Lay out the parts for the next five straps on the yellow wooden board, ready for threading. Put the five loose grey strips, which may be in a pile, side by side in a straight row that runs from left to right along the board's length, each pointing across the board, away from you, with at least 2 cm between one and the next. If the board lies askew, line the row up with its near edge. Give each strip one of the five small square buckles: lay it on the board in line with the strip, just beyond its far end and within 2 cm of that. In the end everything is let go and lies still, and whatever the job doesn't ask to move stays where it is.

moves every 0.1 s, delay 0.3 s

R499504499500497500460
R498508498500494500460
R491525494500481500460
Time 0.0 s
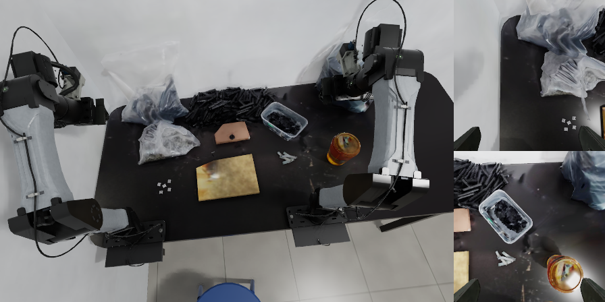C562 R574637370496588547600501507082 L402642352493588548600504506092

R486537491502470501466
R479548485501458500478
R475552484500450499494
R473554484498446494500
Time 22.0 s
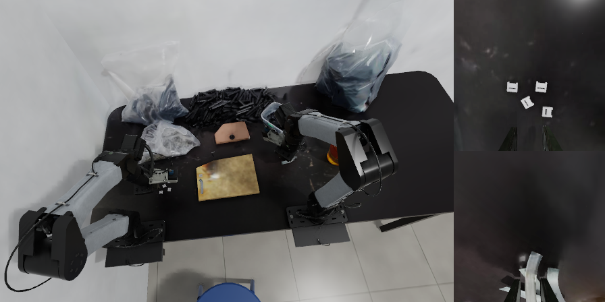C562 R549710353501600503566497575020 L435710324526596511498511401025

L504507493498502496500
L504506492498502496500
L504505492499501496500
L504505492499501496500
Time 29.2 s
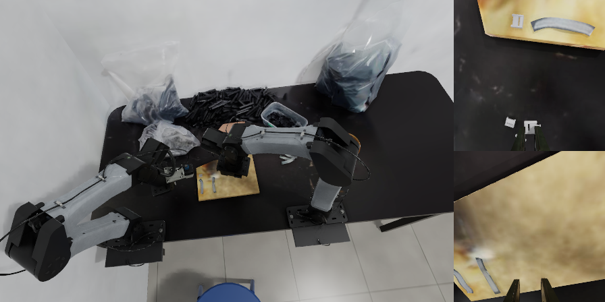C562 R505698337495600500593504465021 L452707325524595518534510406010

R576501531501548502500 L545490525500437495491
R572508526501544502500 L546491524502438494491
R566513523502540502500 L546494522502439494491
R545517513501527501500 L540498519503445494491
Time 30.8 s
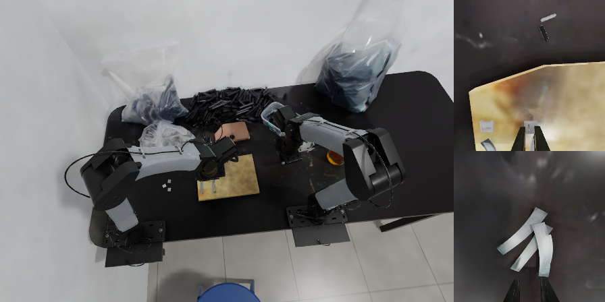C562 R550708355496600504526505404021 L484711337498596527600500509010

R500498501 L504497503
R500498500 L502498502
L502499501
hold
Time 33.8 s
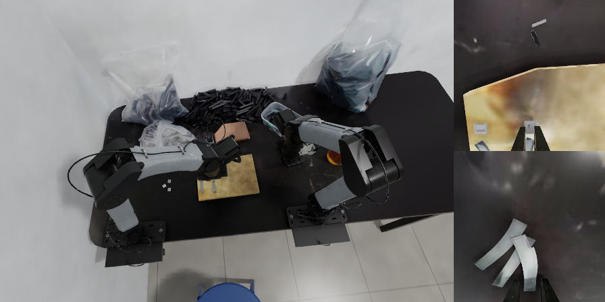C562 R552711353498600500526501403021 L485711338497596529600501508010

R500499501501500500491 L499502499499500501512
R500499501501500500492 L498502498
R500499501500500500492 L498502498
L498502498
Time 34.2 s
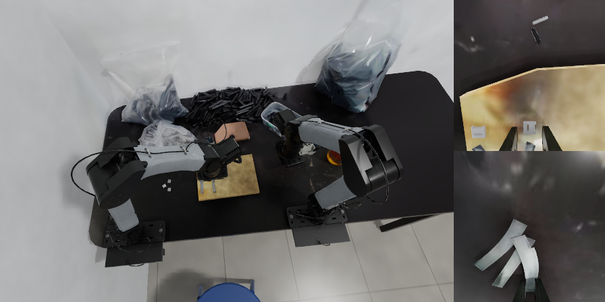C562 R552711353498600500526501403009 L485712338496596528600502508025

R498494504503500502493 L500493500501500498500
R497488506506500503493 L502485502503499496500
R496480508509500504493 L503476503505500494500
R495474510511500505493 L504466504507500492500
R496474508508499504493 L497467501504508493500
R496476505505499503493 L489474497501516496500
R485483497502491501493 L476484491497531500506
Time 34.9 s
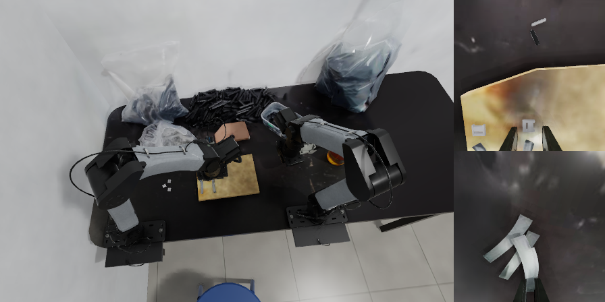C562 R551707354495600506526507404009 L486709338499595530600498508025

R473489490502483501493 L462494485494541504506
R454493478501470500493 L456498482493550507500
R442495469500461499493 L458499480493555507500
R434496464499454498493 L459499479494558507500
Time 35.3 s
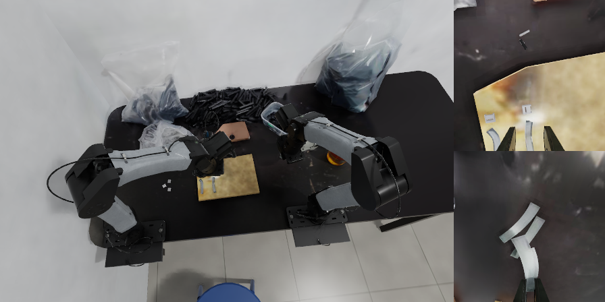C562 R545701352494600507536509407008 L480702337509596527598496482030

R434499462498452497493 L460500479495559507500
R434500461499452497493 L461499479496560507500
R433501461499451497493 L461499480498561507500
R436503462500452497493 L461503481500561507500
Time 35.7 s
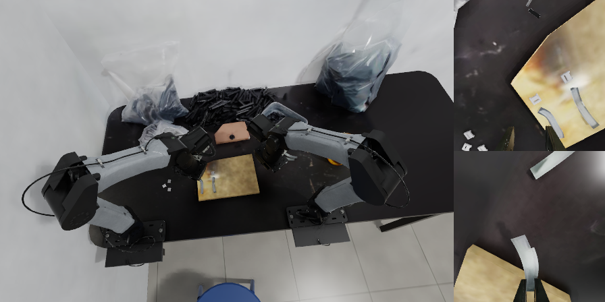C562 R525701342494600503571506430008 L467702332510598516581501442030

R438506463500453497493 L460506482502561507500
R455508472500463497493 L463514483502555506500
R469509481500473498493 L466519484502550506500
R486508491500484499493 L477523488502536504500
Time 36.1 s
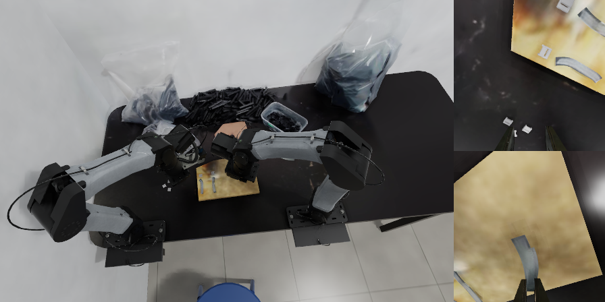C562 R500702329497600500597503474008 L453702327508599509538505408030

R494507495500490500493 L486524493502524503500
R497505498500494500493 L491521494500514502500
R498504498500496500493 L491519493498507502500
R498504498500497500493 L492515493497504502500
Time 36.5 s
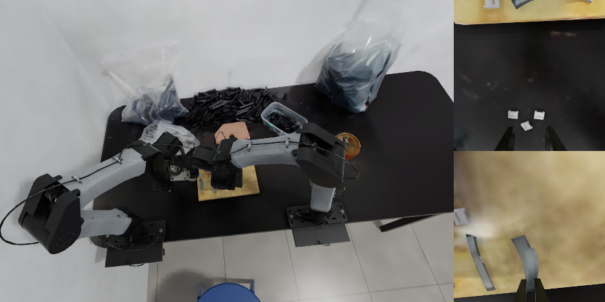C562 R493705324500600499600500494008 L446709325507599508498508400030

R497503498500497501493 L493510493498502501500
R497503498500497501493 L494506495
R498503498500497500493 L494505495
R500503497 L494504495
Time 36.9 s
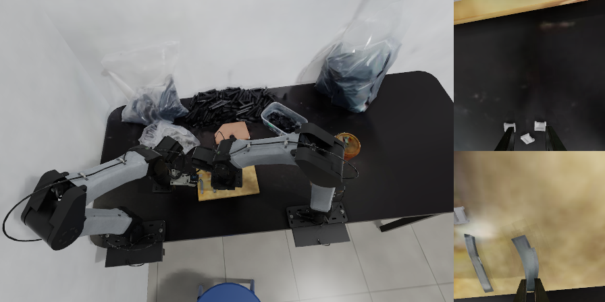C562 R493705324500600499600500495008 L445713324505600506493507400030

R500502498 L494504495
L496503496
hold
hold
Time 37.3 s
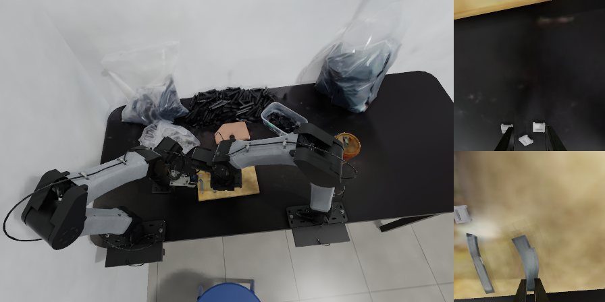C562 R493706323500600499600500498008 L443714323505600505493505400030

hold
hold
hold
hold
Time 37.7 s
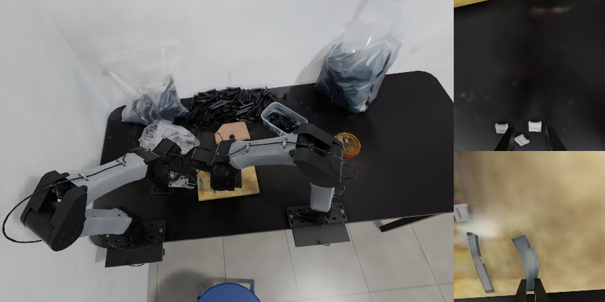C562 R493706323500600499600500498008 L443714323505600506492506400030

R501503499 L500503498497500501500
R501505499500500499493 L498507496495500502500
R503507499499500497493 L497510494493500503500
R505509499499500496493 L497511493493500504500
R504506499499500497518 L499508495495500502470
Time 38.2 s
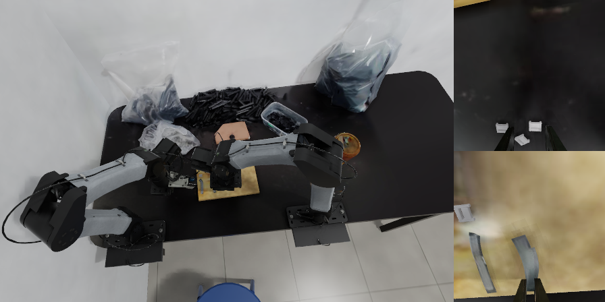C562 R492706323500600499600500498008 L442715323504600504493504400030

R504505499499500498518 L499506495496500502470
R504504499500500498513 L499506498497500502491
R503501499 L498506498497500503491
R503502499 L498506498497500503491
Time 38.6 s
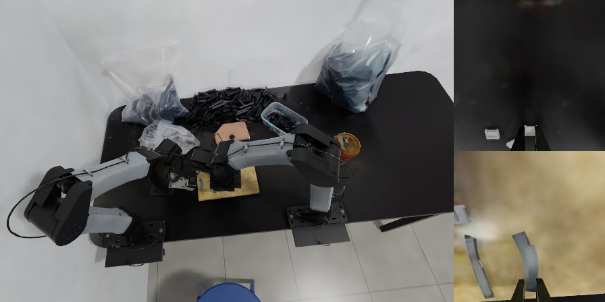C562 R492708323502600499600498498025 L442716321503600500492501400010

R503502499 L498506498497500502491
R501493500500500502500 L501499503502500500491
R499485501501501505500 L503491507506500498491
R497476501502500508500 L506480511510499495491
R495467503503500511500 L507472513513499494491
R506468510502492508500 L513472511508491497491
R519475517501485504500 L519473510503483499491
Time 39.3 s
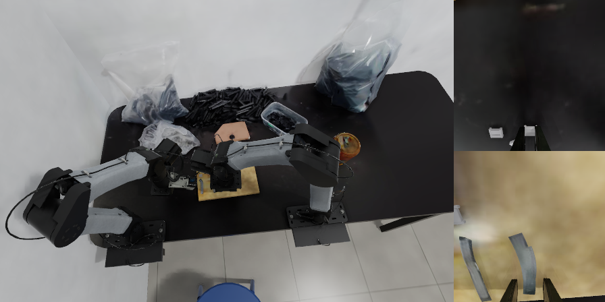C562 R493707323501600499600499498025 L443713323507600506493506400011

R541485528501472499494 L532480515499468500491
R556489537501462498494 L542487519498457501491
R563490540502453498500 L546494518496448501491
R563490541502447499500 L547496517496443500491
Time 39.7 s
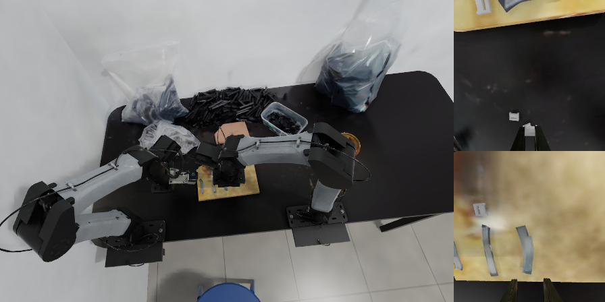C562 R497700328496600501600504509022 L449706326509599512504512401011

R563492540503443498500 L549495518497440499491
R563494540504441498500 L550496517497439499491
R563498540505440498500 L550497517498439498491
R563502540507440498500 L551498516498439498491
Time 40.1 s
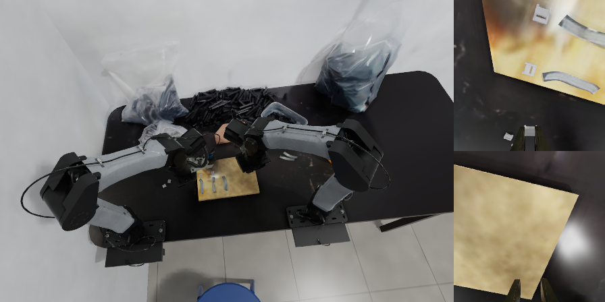C562 R520699341500600501588499547020 L465705330503600508549506413011

R550508532506448499500 L552500515498440497491
R536511524505456500500 L553503514497441496491
R519513512503470500500 L546507510497447496491
R508515504501481501500 L539509507498453497491
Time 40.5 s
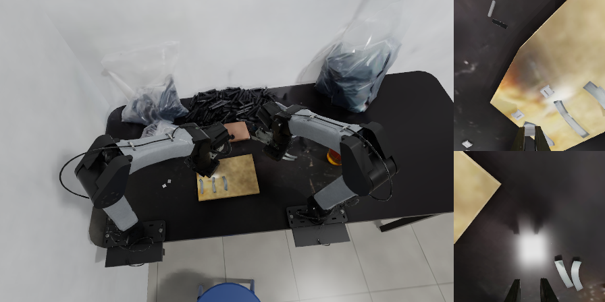C562 R544703353502600507551494586020 L484705337501600507592502460011

R502513498499490501500 L526511503498468499491
R502510497498495501500 L517511501499479500491
R501505498 L511509500500489500491
R500502499 L510507501501494500491
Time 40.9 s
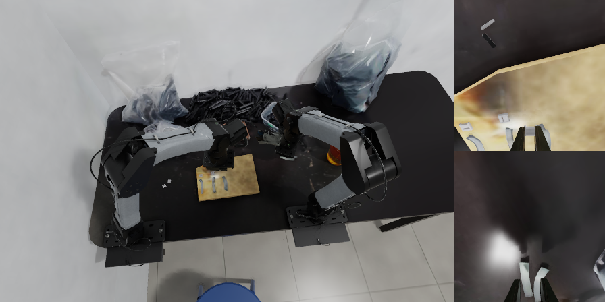C562 R548707354501600509533491594019 L494708339501600504600499500010

L508506499500497500491
L506506498
L506506498
L505506498
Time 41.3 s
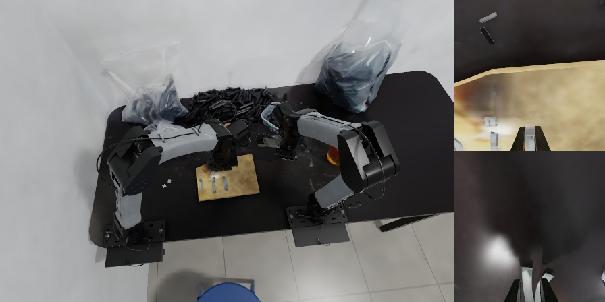C562 R548708354501600509531491595019 L495709340502600505600497507011

L505506498
L505506498
L505504499
L504500500
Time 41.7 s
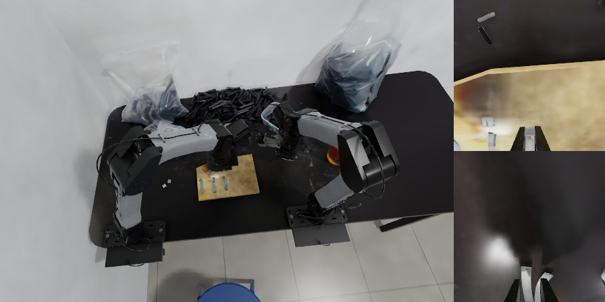C562 R549708354501600508532492595019 L495710339502600504600498508011

L503497502
L502497502
L501498502
hold
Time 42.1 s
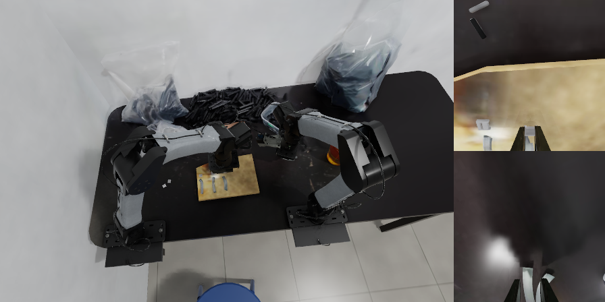C562 R548708354500600508532493595019 L496710339501600504600498508011

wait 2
R501505499497500499500 L499502500500500501491
R502510497495500498500 L498505500500500502491
R503514495493500497500 L498507499499500503491
R503514495493500497500 L498509498498500503491
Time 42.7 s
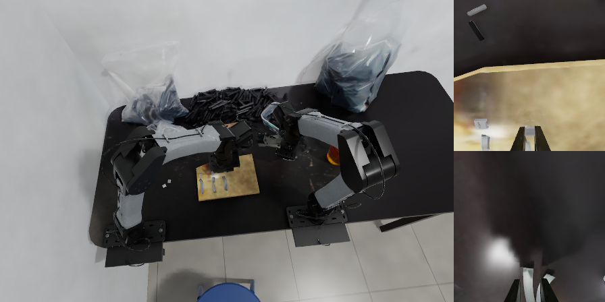C562 R548708354500600507532493595019 L497710339501600504600498508011

R501509497496500498481 L498507499499500502516
R500505499498500498481 L498504499499500501516
R501505499498500498492 L498502499499500501512
R501505499498500498492 L498502499
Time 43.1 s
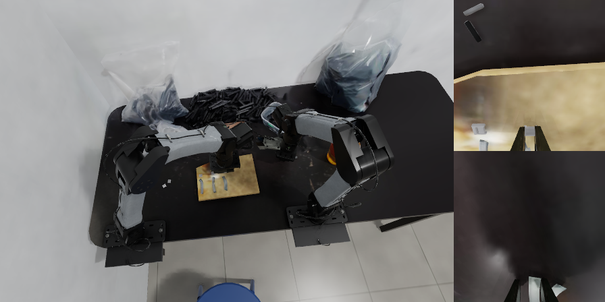C562 R549712352501600501532499595009 L496712339499600503600500508013

R501505499498500498493 L498502499
R501505499 L498502499
R500497503502500500493 L500493500501500499500
R498488506506500501493 L501484502503500496500
R496478509509500503493 L503473503505500494500
R494468512513501504493 L503464503506501492500
R485469504509509503493 L490464498505508493500
R477474494504517501493 L476470492504514496500
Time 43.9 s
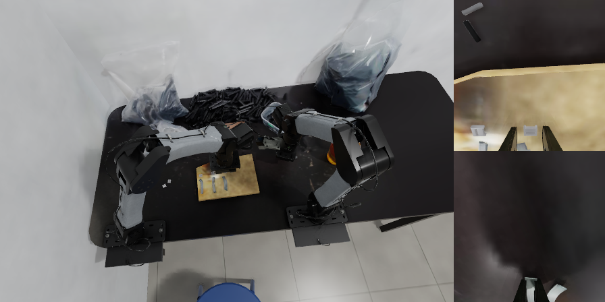C562 R548709353500600506532495595008 L497710339501600505600499508025

R461481484500531500493 L451483480502527500505
R450484479500544500493 L431493474500536504505
R443488476500554501493 L420496472500543505500
R443493473498561501493 L421495472501548504500
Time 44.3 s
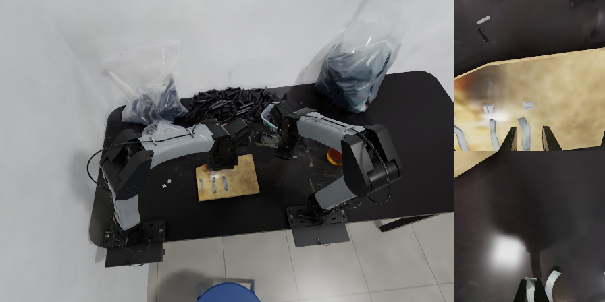C562 R539703349499600507543494590008 L489703336505600508600495492029

R443496472498564501493 L421499473502551503500
R441497472498566502493 L421504475502553504500
R446500474499561503493 L426513478502551504500
R451503476499556503493 L432520480503549504500
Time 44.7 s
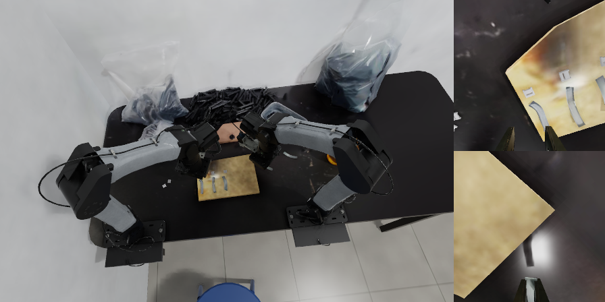C562 R521703341501600503576497565008 L466701329504600507591499458030

R467504485499542503493 L452524489502539503500
R477504493500530503493 L471525498502530502500
R487502500501518502493 L486523504500520501500
R490502501502510501493 L490522503498512501500
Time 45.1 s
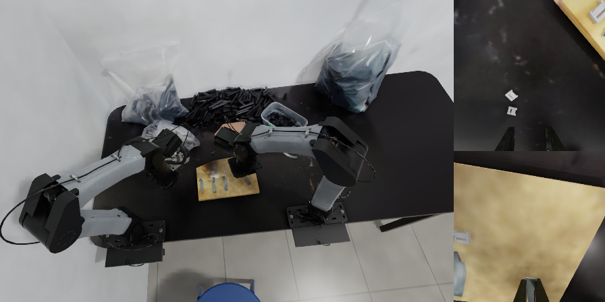C562 R506705334502600499598499520008 L442706324503600507567503426030

R492500501502505501493 L493517499498507500500
R493499501502503501493 L494511496498504500500
R494498501 L496507494
R495498501 L496506494
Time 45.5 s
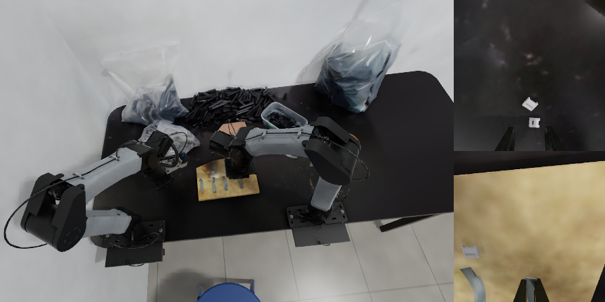C562 R504707334500600499600500506008 L439712328504600509555505416030

R495498500 L496505495
R495498500 L497505495
R495498501 L497505495
R496498503 L497504495
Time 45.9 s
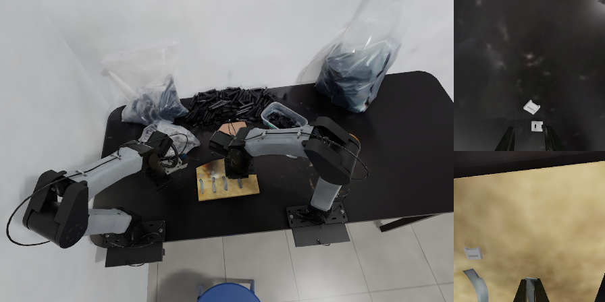C562 R504707334500600499600500505008 L439712328503600508553505416030

R497498503 L498502497
R498498503
R499499502
hold
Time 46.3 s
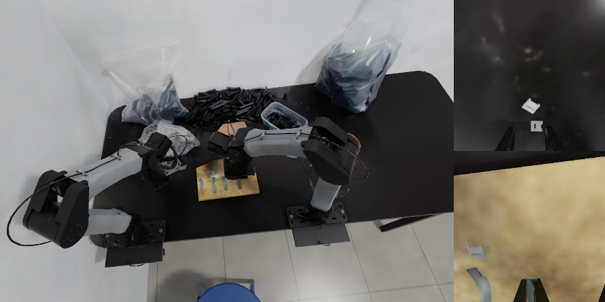C562 R503706334499600499600501504008 L438714327503600507553504415030

L502499500
L502499500
hold
hold
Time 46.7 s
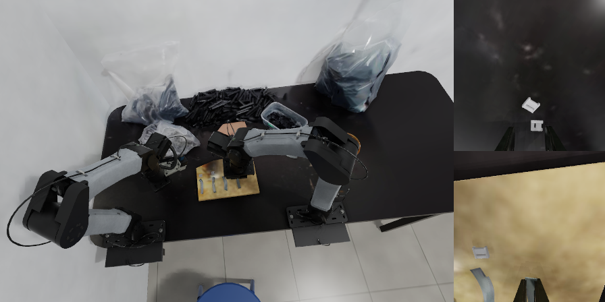C562 R503706334499600500600501504008 L438714327503600507553504415030

hold
R501502500499500499493 L499504497498500501500
R501504499499500498493 L498507495495500502500
R502506499 L498511493493500502500
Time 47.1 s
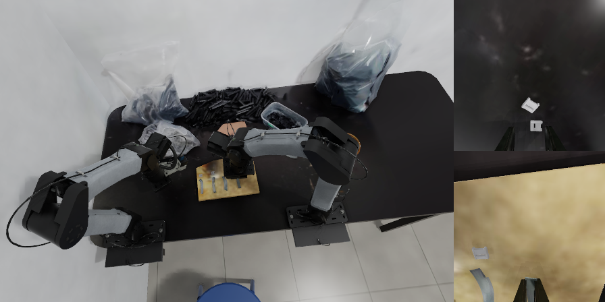C562 R503706334500600500600500504008 L438714327503600507553504415030

R503507499499500497493 L497513491491500503500
R503505499499500498518 L498509494494500502471
R502503499499500499518 L498507496496500502471
R502502499499500499513 L498507495496500502491
R502502499 L497506495496500502491
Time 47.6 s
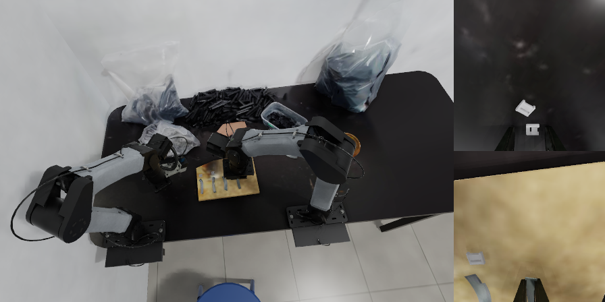C562 R503708334502600499600498504018 L438715325502600502553501415010

R501502499 L497506495496499502491
R501502499 L497507495496500502491
R499494500501500502500 L499499500501500500491
R497486501502500505500 L501491504506500499491
R496477502503499508500 L504480499510499497491
R494469503504499510500 L508471494513499496491
R507469509504493508500 L519473491507492498491
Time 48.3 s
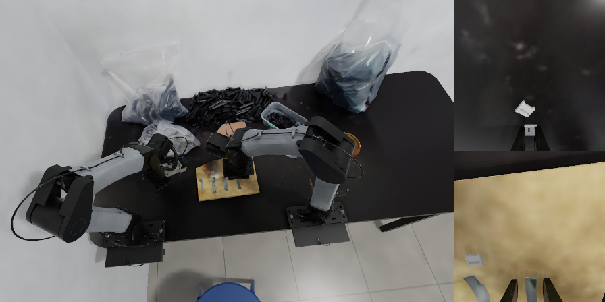C562 R503707334502600500600498504024 L438714326504600506553503415010

R521475514502486504500 L529478492501486500491
R544484523501474500500 L547486503497473501491
R561491529501465498500 L564487516498463501491
R572496529501456496500 L573492520497455501491
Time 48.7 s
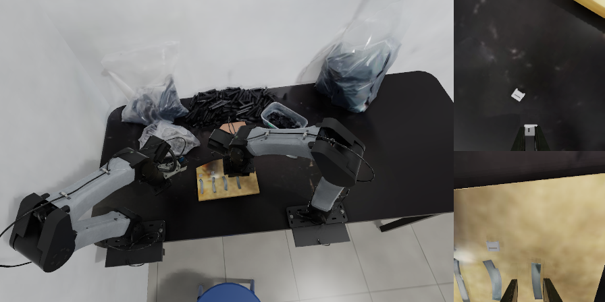C562 R505700338495600504599505510024 L446707322507599512556506417010

R573496529501451496500 L575495522497451500491
R572500528501447495500 L575496524498449500491
R572503527502445496500 L576497526497450499491
R566510523503447496500 L576501528497451498491
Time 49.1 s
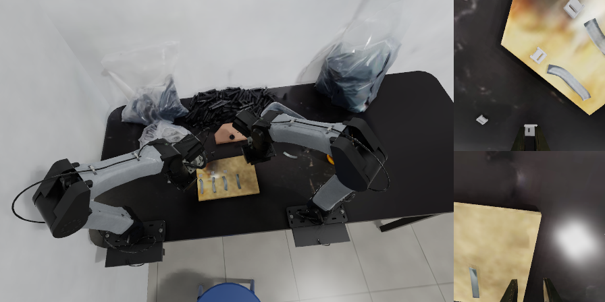C562 R525699348499600503593500536024 L467705326503600508577503437010

R560514520503450496500 L576504529497452497491
R539516512503460498500 L563508523497459498491
R525518504501470498500 L551510519498466498491
R511519495499481499500 L530511510498477500491
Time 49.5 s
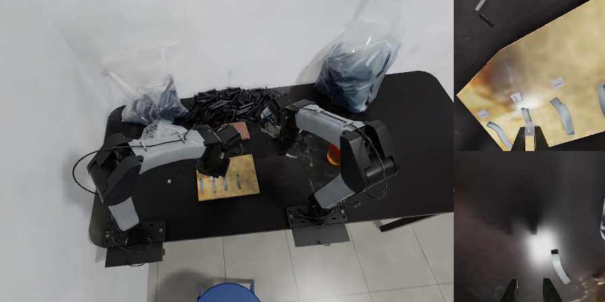C562 R550702358501600506567495574024 L496705336502600506599499483010

R506518492497489499500 L517511505499486500491
R504513491497494500500 L508509500499493501491
R503508492498496500500 L505508499500497502491
R503505492498498500500 L505507500
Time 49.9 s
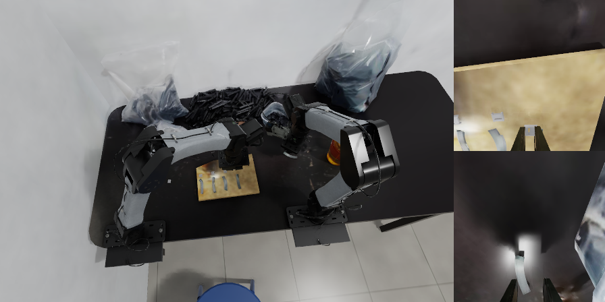C562 R554707359502600508552492585024 L505708340503600504600497506010

R503504492 L505507500
R503504493 L505506500
R503504493 L505505500
R503503494 L505505500
